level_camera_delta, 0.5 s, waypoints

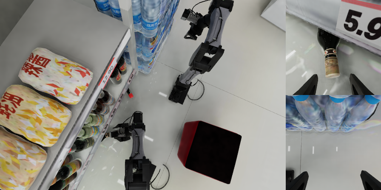R 274 736 538, -40 89 23, 41 -5 91, 92. L -175 905 -71, -87 48 -12, -15 -1 99, 57. Camera 957, 0 98 19, 100 0 0

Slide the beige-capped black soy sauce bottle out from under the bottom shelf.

R500500500500500500500 L454518482495502498499
